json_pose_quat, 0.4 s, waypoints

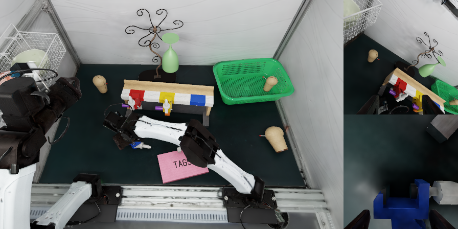R 244 205 39, 29 24 -93, 61 -79 -1, 78. L 223 307 421, 94 1 -35, 21 -81 55, 57. Camera -153 -1 861, 54 1 -84, 2 -100 0
{"right": {"position": [0.244, 0.205, 0.039], "rotation": [0.067, -0.930, -0.316, -0.178], "gripper": 0.078}, "left": {"position": [0.223, 0.307, 0.421], "rotation": [0.172, 0.780, 0.257, 0.544], "gripper": 0.057}}

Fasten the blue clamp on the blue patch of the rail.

{"right": {"position": [0.249, 0.206, 0.024], "rotation": [0.061, -0.931, -0.309, -0.182]}, "left": {"gripper": 0.056}}
